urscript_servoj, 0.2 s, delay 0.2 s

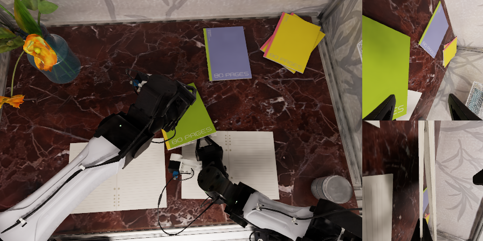R joints 54 99 25 46 40 -73, 299 -72 72, 92 18 -35, 35 8 94, 2. L joints -39 103 77 -16 4 -84, 378 -27 168, 52 -54 -67, 44 -50 75, 71. Camera 154 8 758, 27 -3 -96, -6 -100 2
servoj([0.9451, 1.7264, 0.4281, 0.8090, 0.6915, -1.2655]) # right
rq_move(250) # right
servoj([-0.6830, 1.7932, 1.3377, -0.2737, 0.0763, -1.4647]) # left
rq_move(65) # left

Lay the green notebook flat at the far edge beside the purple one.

servoj([0.9116, 1.6920, 0.5000, 0.8598, 0.7358, -1.3772]) # right
rq_move(255) # right
servoj([-0.5176, 1.5082, 1.1466, -0.4521, 0.2797, -1.1924]) # left
rq_move(62) # left
